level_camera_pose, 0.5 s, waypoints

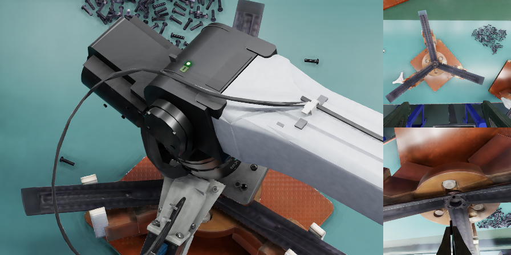R 38 721 334, 16 95 27, -88 1 48, 5. L -313 521 422, 9 88 47, 99 -2 -15, 92. Camera 836, 1 89 46, 100 -1 0
R509680333516595527412501548005 L422630355509588547599498485092

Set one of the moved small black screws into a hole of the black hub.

R509681333516595528412501548000
